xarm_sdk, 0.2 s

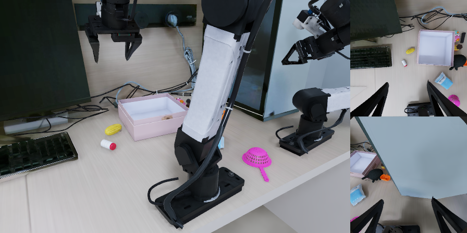R 111 -253 230, 83 -2 -55, 0 -100 3, 92. L 289 264 267, 45 -4 -89, -12 -99 -2, 72. Camera -304 495 377, 75 -53 -41, -58 -82 0
right.set_servo_cartesian([110.8, -253.1, 230.3, 176.8, -56.5, 2.6])
right.set_gripper_position(850)
left.set_servo_cartesian([289.4, 264.0, 266.9, -178.9, -26.8, -7.3])
left.set_gripper_position(663)

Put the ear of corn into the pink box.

left.set_servo_cartesian([299.5, 264.2, 240.1, -175.9, -30.0, -22.8])
left.set_gripper_position(656)
